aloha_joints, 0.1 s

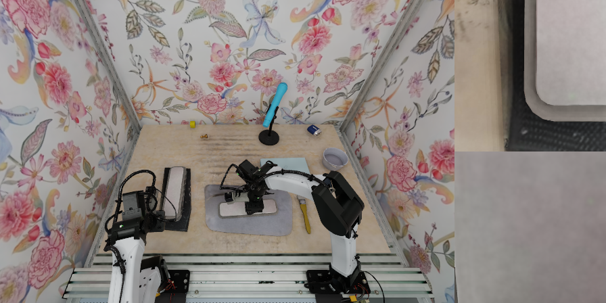R joints 43 115 80 -48 -9 -50, 270 -15 25, -2 18 -98, 100 7 -1, 57. L joints 14 40 32 -53 6 11, 185 331 106, 50 2 -87, 3 -100 0, 38. Camera -124 67 863, 64 1 -77, 0 -100 -1
[0.250, 0.701, 0.564, -0.927, 0.107, 0.185, 0.42, 0.758, 2.015, 1.391, -0.837, -0.149, -0.876, 0.62]

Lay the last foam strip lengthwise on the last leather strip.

[0.250, 0.701, 0.564, -0.927, 0.107, 0.185, 0.42, 0.759, 2.011, 1.383, -0.823, -0.151, -0.878, 0.57]
